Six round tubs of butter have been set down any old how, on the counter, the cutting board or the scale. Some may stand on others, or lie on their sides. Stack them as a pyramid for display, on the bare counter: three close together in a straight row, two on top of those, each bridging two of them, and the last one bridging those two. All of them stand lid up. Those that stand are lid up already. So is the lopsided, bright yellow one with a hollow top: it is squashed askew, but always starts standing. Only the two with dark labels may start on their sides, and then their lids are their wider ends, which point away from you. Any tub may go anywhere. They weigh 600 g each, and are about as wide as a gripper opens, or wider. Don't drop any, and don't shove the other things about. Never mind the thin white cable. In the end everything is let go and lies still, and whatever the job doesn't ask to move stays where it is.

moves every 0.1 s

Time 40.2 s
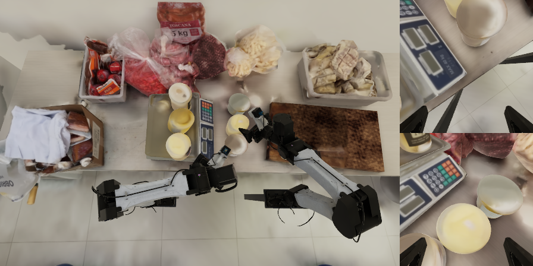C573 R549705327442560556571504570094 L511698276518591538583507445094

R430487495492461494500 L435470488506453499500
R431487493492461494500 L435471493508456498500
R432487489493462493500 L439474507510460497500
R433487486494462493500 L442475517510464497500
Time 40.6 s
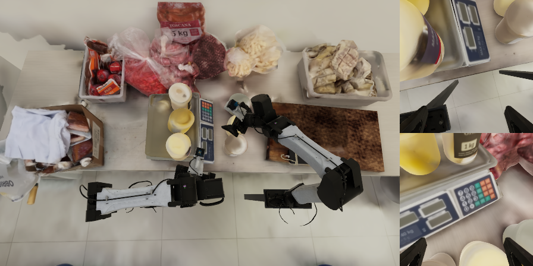C573 R526700330431566529542504591094 L495691271506590544598503480094

R435487481497465493500 L450479525510469498500
R438487478498467493500 L456483529510473499500
R446489479500474494500 L467491521508482501500
R453491483501479495500 L475497512506490502500
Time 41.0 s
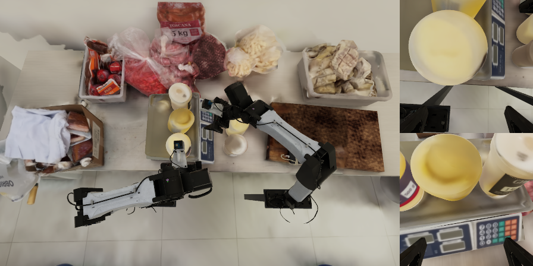C573 R507694328428569510515501599094 L484687277500588548600497505094

R469499488499486497500 L484500506505495504500
R479504493498491498500 L488500506505497505500
R490507494497495498500 L492499506505497505500
R494504495498496499500 L493498507505497505500
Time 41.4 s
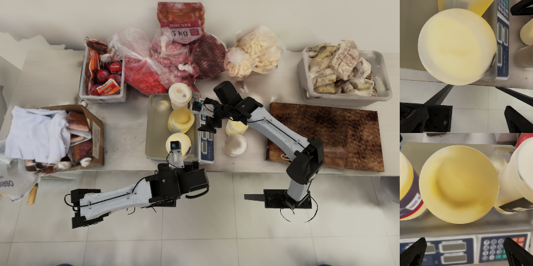C573 R499694326430571504505500600094 L482688277499588548600497506094

R496500495498497500500 L493498507505497505500
R495498496499497501500 L493498507505498505500
R495498496499497501500 L495498506504498504500
R495498496499497501500 L496499504503499503500
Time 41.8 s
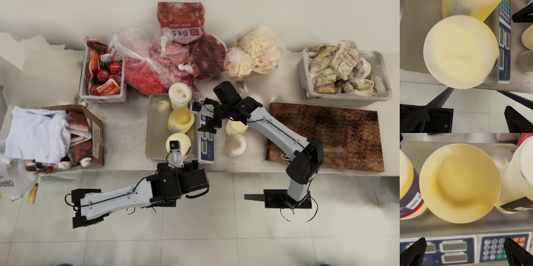C573 R499695326430571503504500600094 L481687278497586551600499508094

R496499496 L498499502
R497500497
R499501498
hold
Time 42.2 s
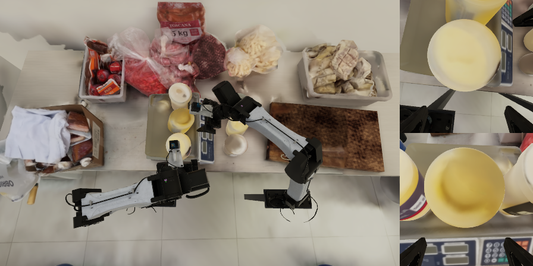C573 R498694325429571501502501600094 L480687279495585552600500509094

hold
hold
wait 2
R488503503501501501500
R476506505502501501500
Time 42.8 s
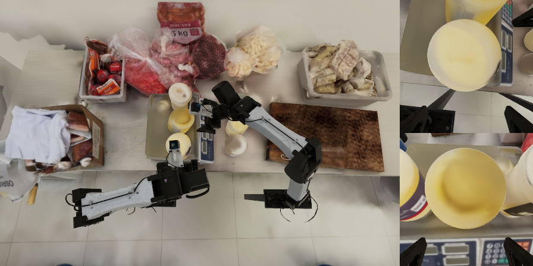C573 R497694325429571500502501600094 L480687279495585552600500509094

R466512505
R462516505
R468516506502503500500
R474514508502503500500
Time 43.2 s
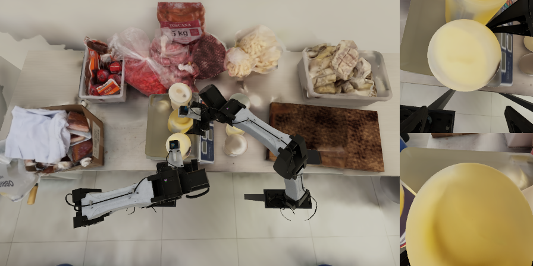C573 R485700324429571499499501600094 L480687279495585552600500509094

R481509507502503501500
R484507505
R489505503501502500500
R492503503
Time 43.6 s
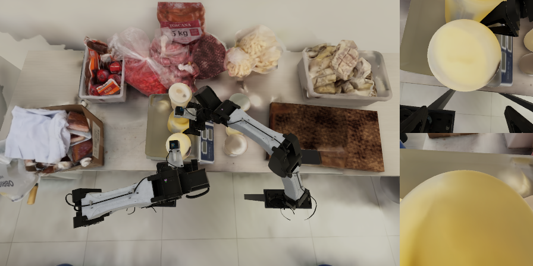C573 R481702325429570499499500600094 L480687279495585552600500509094

R495503503
R498503502
R499502502
R499502502
R499503502
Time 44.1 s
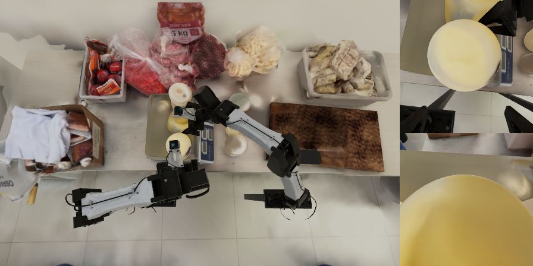C573 R481702325429570499499500600094 L480687279495585552600500509094

R499502502
R500502502
R500502502
R500501502
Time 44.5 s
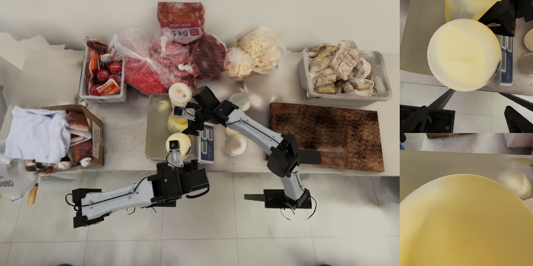C573 R480703325429571500501501600094 L480687279495585552600500509094

R500501502
hold
hold
R500500501500500500484
R500500501500500500484
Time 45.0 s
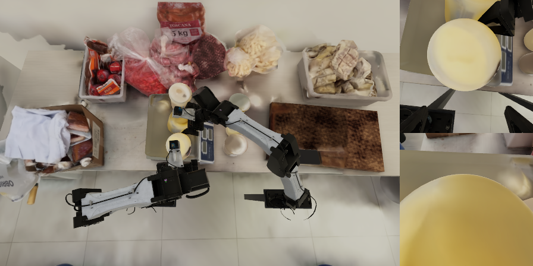C573 R480703325429571500501501600094 L480687279495585552600500509094

R500500501500500500485
R500500502500500500486
R500500501500500500486
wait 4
R500474499502498506490 L506508509499503498500
R498448497504496511490 L512515518499505496500
R499432497506495514490 L507525527499504497500
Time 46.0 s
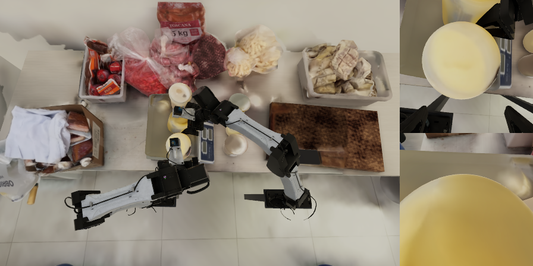C573 R481703325430571500501501600094 L481689282496586551600499509094

R500416498508493517490 L502531529499503500500
R512417501510494519490 L500529526499503501500
R524420503512495520490 L501525522500504500500
R548430502511499519490 L503519517500504500500
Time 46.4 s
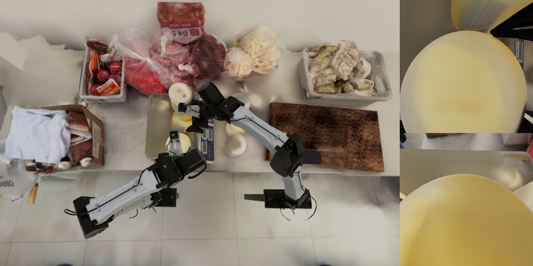C573 R488700327430572500502503600094 L478697290494587550599500511094

R564434502510502518490 L502516513500503500500
R571431510513507518490 L502511509
R569427520517511518490 L499510506500501501500
R564432528520513517490 L499508503
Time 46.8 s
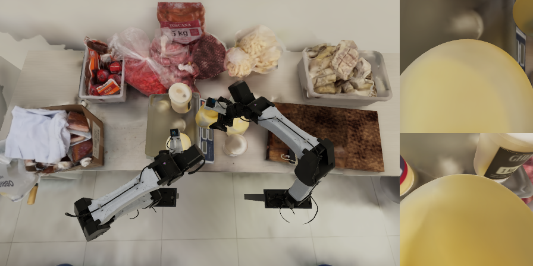C573 R515698332432572510519504598094 L478699292495586550599500510094

R561441532521513514490 L500507502
R557452533520512511490 L500507501
R554461533518511508490 L499507501
R546465531518509507490 L499507501
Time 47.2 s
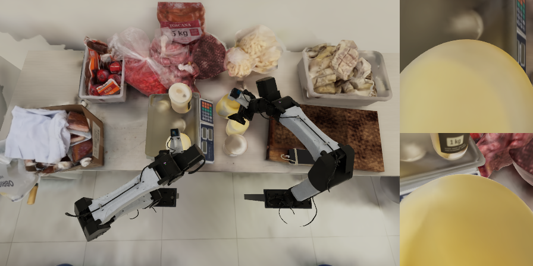C573 R538699342435572526538500593094 L478700293495586550600500510094

R539464528519507507490 L499505501
R525467522519504507490 L500503500
R515471518519501508490
R502474512518498508490
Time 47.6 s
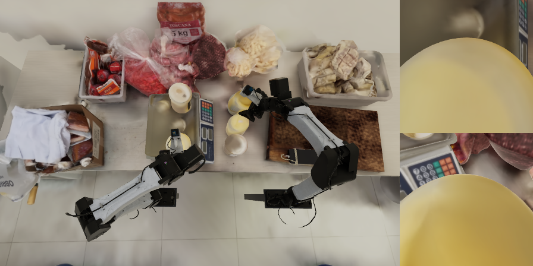C573 R550704348440573533547499588094 L478701293494587550600501510094

R494476508517496508490
R490473507516495508490
R490472508516495508490
R490472507514496507490
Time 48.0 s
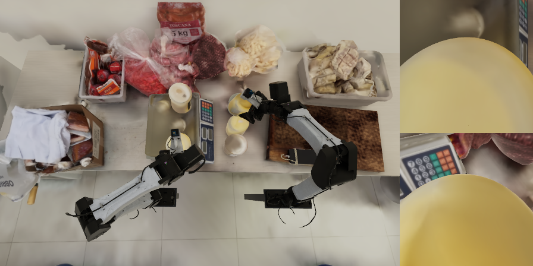C573 R551709347440573534547498588094 L478701293494587550600501510094

R491474506513496506490
R494482503509497505490 L500500500500500500484
R496490500505498503490 L500500500500500500484
R496496494502498502514 L500500500500500500486
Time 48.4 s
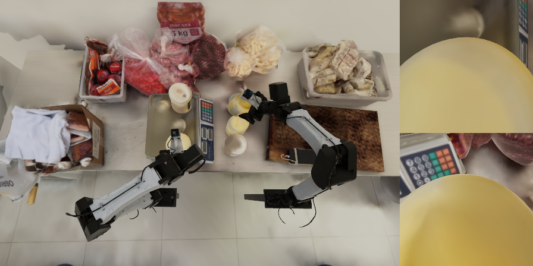C573 R551710347440572535547497588094 L478701293494587550600501510094

R496503489498498501500 L500500500500500500486
R497503489498498501500 L500500500500500500486
R497502489498498501500
R498502486497497501500
R499503483496497501500
R505500477495496501500
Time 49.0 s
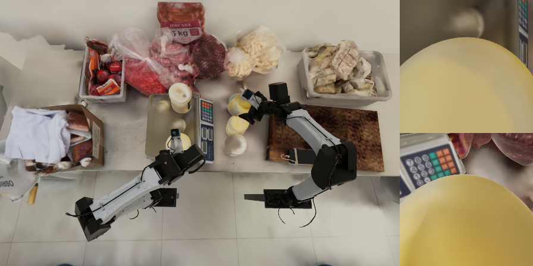C573 R551710347440572535547497588094 L478701293494587550600501510094

R510498470494495501500
R523489460492495501500
R534479452491497502500
R543464444493500503500
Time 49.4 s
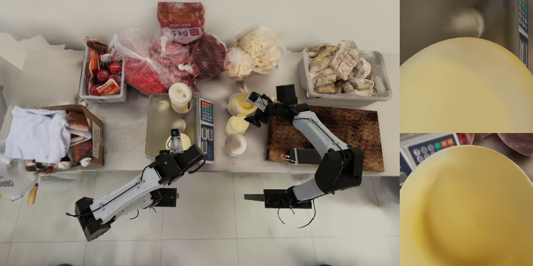C573 R559707341441574532547500588094 L478701293494587550600501510094

R546456439495503504500
R541458437496504505500
R535464439496504505500
R527476448496503504500
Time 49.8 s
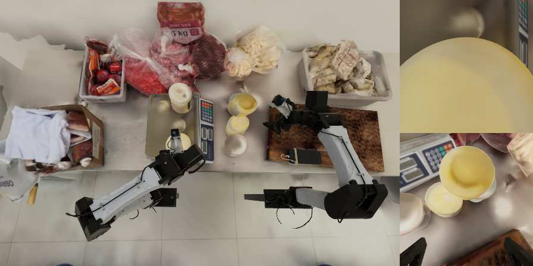C573 R575692329443572539555499583094 L478701293494587550600501510094

R522484456497502503500
R516496467497501502500
R511503474497500502500
R503505480497499502500
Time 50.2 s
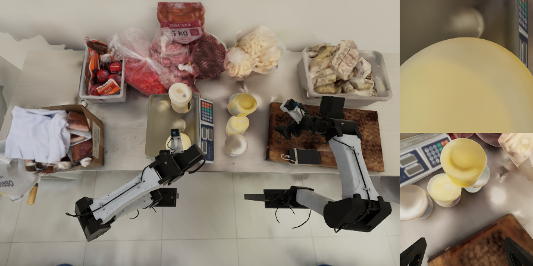C573 R583690324445572542560499580094 L478701293494587550600501510094

R498503483498498502500
R495500484499497503500
R494500485499497503500
R494500485499497503500
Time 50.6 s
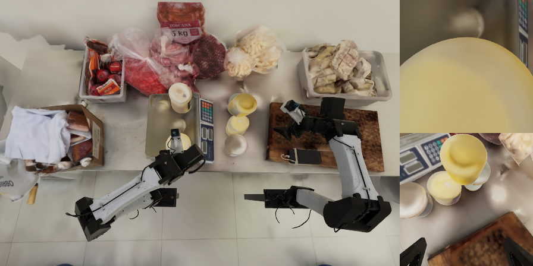C573 R583691323445573541559499580094 L478701293494587550600501510094

R494499485499498503500
R495498487499498502500
R497498492
R498500496
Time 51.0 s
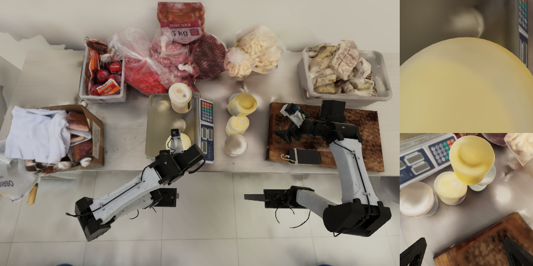C573 R582690320443572540558500582094 L478701293494587550600501510094

R499502499
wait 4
L499488503503500500490
L498476506506500500490
L507461510508503498490
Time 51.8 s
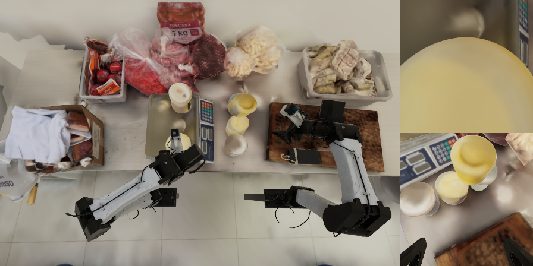C573 R582690320443572540558501582094 L478701293494587550600501510094

L517447514510505495490
L540443525513510491490
L558446532515514488490
L573459536514519489490
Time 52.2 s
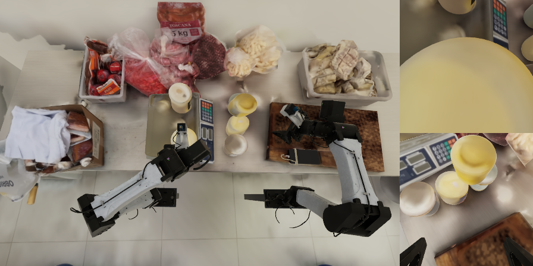C573 R582690320443572540558501582094 L487692296499586551600501500094

L583466538514523489490
L591468540514525488490
L597466541515527486490
L599464542516527485490
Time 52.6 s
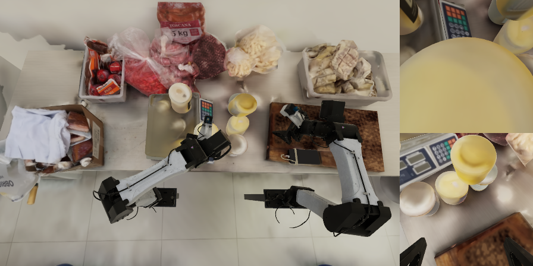C573 R582690320443572540558501582094 L508695304510587549597502476093

L600462542517527483490
L595462540517524483490
L591460539517522482490
L583458537517519481490
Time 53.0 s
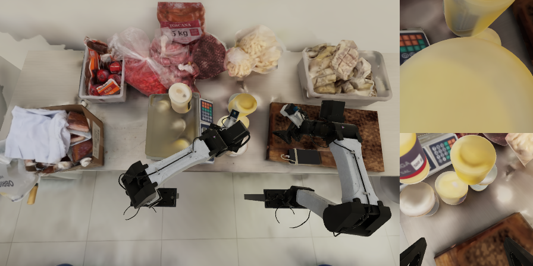C573 R582690320443572540558501582094 L530699312523586546589501454093

L577456536517516480490
L563462531515512481490
L552468528514509482490
L539472523513505483490
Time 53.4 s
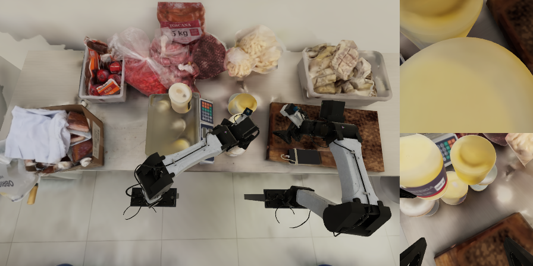C573 R582690320443572540558501582094 L541704316530585544583500444093

L532474519512503483490
L528473517512501484490
L525475516511501485490
L523474516510501486490
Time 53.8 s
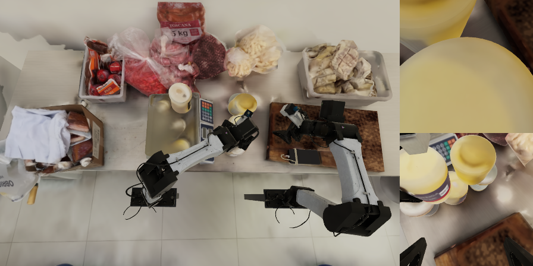C573 R582690320443572540558501582094 L542708316530585544582500443093

L522474516510501486490
L519480512507501489490
L516487509505501492490
L510493507503500495514
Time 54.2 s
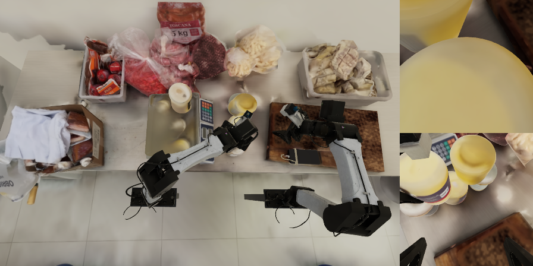C573 R582690320443572540558501582094 L542710316531585544582500442094

L505500505501499498500
L505500504
L505499504
L503500502501500499500
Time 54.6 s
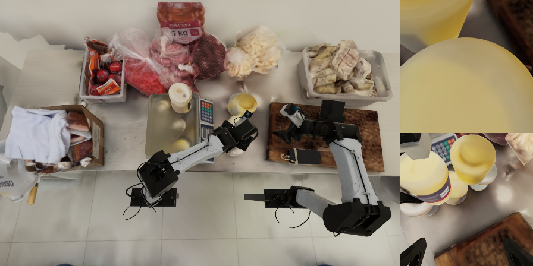C573 R582690320443572540558501582094 L542710316530585544582500442094

L500501499500499500500
L494496492500499501500
L487491487500498502500
L475478480499497502500
L467461476501496500500
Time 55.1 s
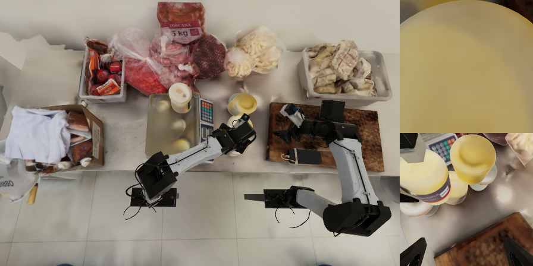C573 R582690320443572540558501582094 L537710312526587541582502443094

L452451482501492498500
L438452489501489498500
L425461508501483499500
L417468525501478501500
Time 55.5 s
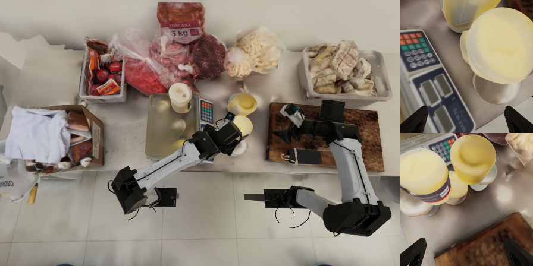C573 R582690320443572540558501582094 L519696310524586545588500452094

L417477540501474503500
L421482545500473504500
L430485545500475504500
L438481546502477502500
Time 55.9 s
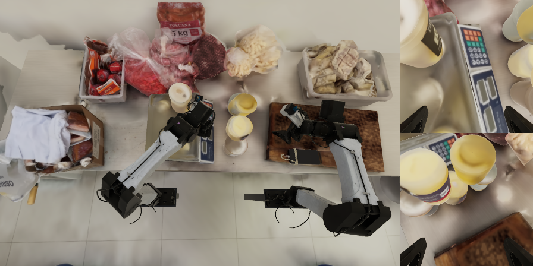C573 R582690320443572540558501582094 L493692324507587548598503480094

L453481545504482500500
L464485543504486499500
L474494530503491500500
L480499519502494500500
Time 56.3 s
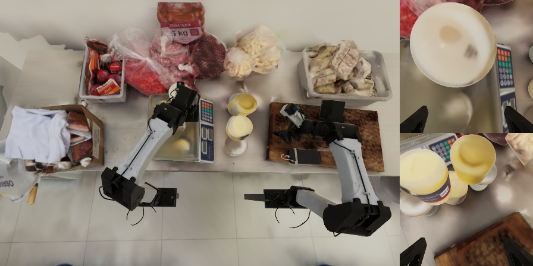C573 R582690320443572540558501582094 L480691335498587549600504497094

L490498510
L496497507
L500497506
L501497505
L501497505
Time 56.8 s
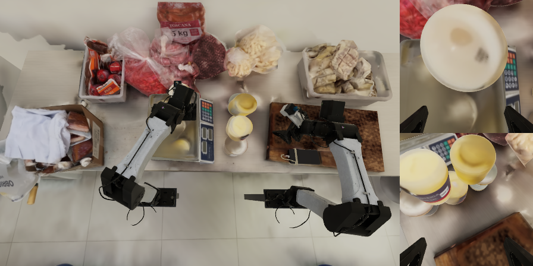C573 R582690320443572540558501582094 L478691336497587549600504499094

L501497505
L500497505
L500497503
L500498502
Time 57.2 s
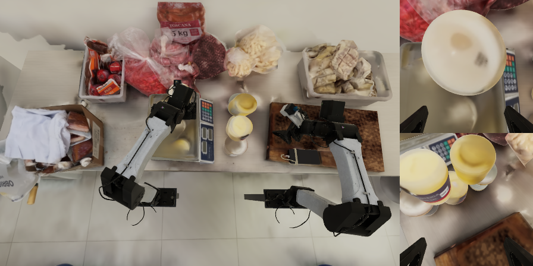C573 R582690320443572540558501582094 L478690337497586550600504499094

hold
hold
hold
L501505510501500499500
L502510520503501498500
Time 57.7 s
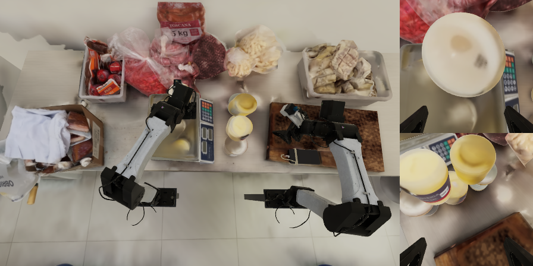C573 R582690320443572540558501582094 L478690339498586552600503499094

L501519527502500498500
L501527528
L502527525
L503523522500501499500
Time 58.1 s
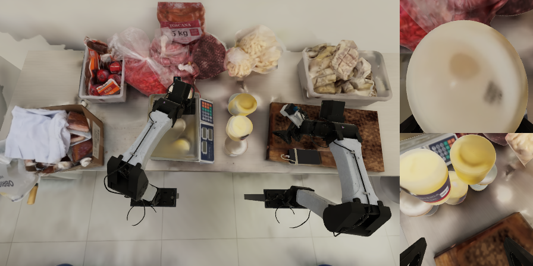C573 R582690320443572540558501582094 L477698346497586552600503500094

L503516518
L503512515500500499500
L502509509
L501507505
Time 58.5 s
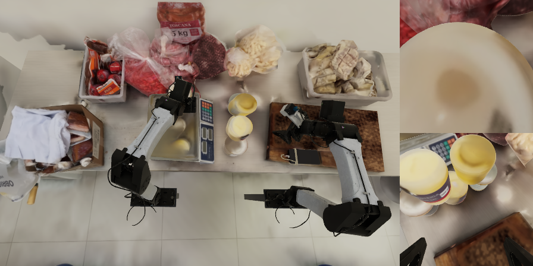C573 R582690320443572540558501582094 L478702349498586551600503500094

L501503504
L501502503
L501502502
L500502502
L501502502
L501502502
L501502502
L501502502
L500502502
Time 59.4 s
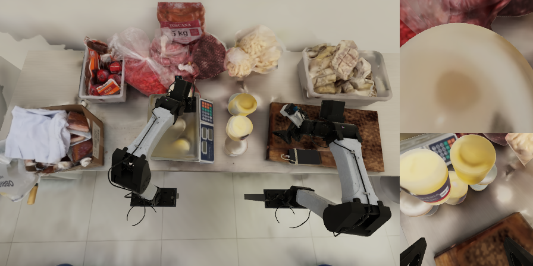C573 R582690320443572540558501582094 L478702350498586552600502500094

hold
hold
hold
hold
hold
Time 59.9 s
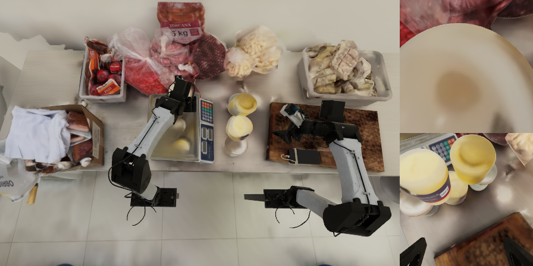C573 R582690320443572540558501582094 L478702351498585552600502500095

L500501499499500501484
L500501499499500501484
L500501499499500501485
L500501499499500501485
L500501499499500501485
hold
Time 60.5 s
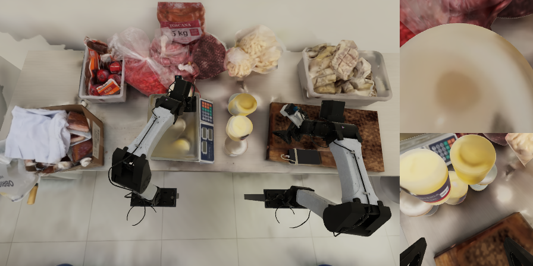C573 R582690320443572540558501582094 L478702351498585552600502500094

hold
hold
L499501498
L499501498
L499501498
L499501498
L499501498
L499501498
L499501498
hold
L499501498
L499501498
L498501499
L498501499
L499501498
hold
hold
L498501499
L498501499
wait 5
L506475507507500497490
L513449515514501493490
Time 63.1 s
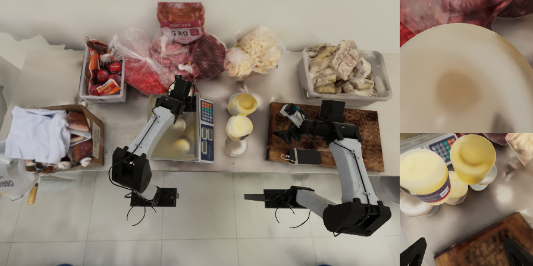C573 R582690320443572540558501582094 L478702350498586551600503500094

L516433515516501493490
L520417519520502492490
L539409519524506490490
L555407517526509489490
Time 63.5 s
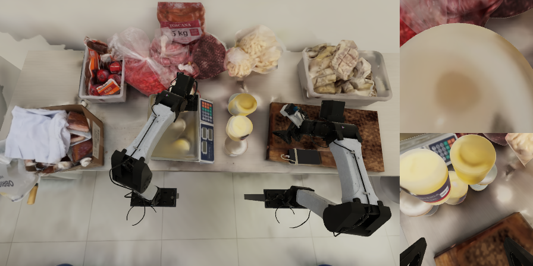C573 R582690320443572540558501582094 L480695348497588548600504497094

L573412508526514488490
L584418500524518487490
L588423495523520486490
L589424494522520486490
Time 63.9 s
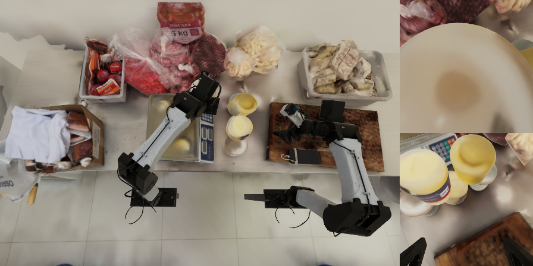C573 R582690320443572540558501582094 L505683342511584553597503475094

L589424494522520484490
L590423493522520482490
L586426493521518481490
L582428493520517480490
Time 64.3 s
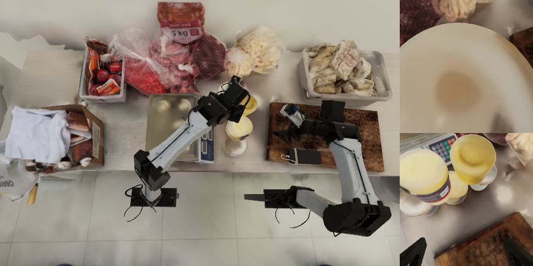C573 R582690320443572540558501582094 L529677334523582552589503455094

L577427497521515477490
L573425501521514474490
L559433504520511475490
L550439506519508474490
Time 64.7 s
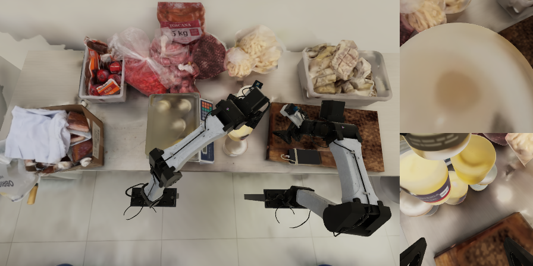C573 R582690320443572540558501582094 L545676330532580551583503444094

L536447508517505476490
L530452510516504476490
L525452511515503477490
L524445511516503476490
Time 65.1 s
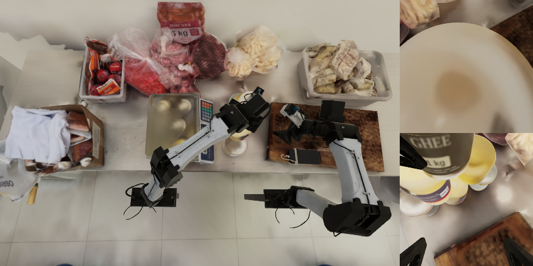C573 R582690320443572540558501582094 L547685329530582549582504443094

L525436511517503475490
L521440509515503477490
L518452506511503481490
L516463503508503485490
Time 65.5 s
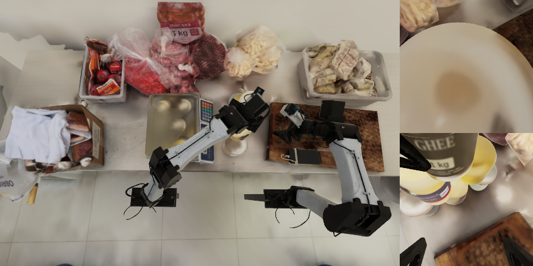C573 R582690320443572540558501582094 L547685330532580550582503443094

L512474503505502488514
L508485502502501491500
L508485502502502491500
L509485501503502491500
